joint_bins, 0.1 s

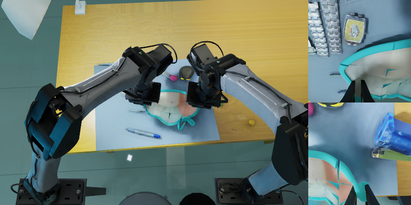R joints 27 99 70 -58 -4 36, 271 -152 61, -2 10 -100, -15 -98 -9, 13. L joints -44 122 99 -68 6 -36, 280 17 53, -8 -5 -100, -15 -99 6, 9. Camera 2 0 839, 33 -1 -94, 0 -100 1

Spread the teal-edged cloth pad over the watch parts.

132 136 138 126 129 133 29 134 127 126 129 128 137 18
